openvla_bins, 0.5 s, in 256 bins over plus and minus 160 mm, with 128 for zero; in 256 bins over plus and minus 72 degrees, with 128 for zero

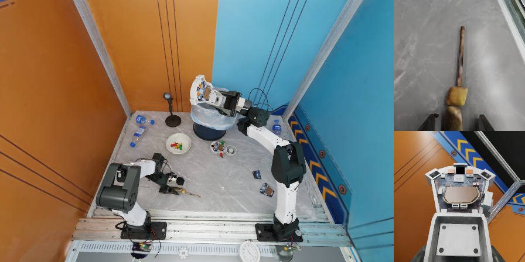R 77 -127 644, -89 -22 -41, 27 -96 -6, 54. L -96 307 849, 67 60 45, -23 74 -63, 42. Camera 865, 1 -64 -77

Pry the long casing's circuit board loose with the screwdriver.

141 176 160 109 147 121 35 128 128 128 128 128 128 117
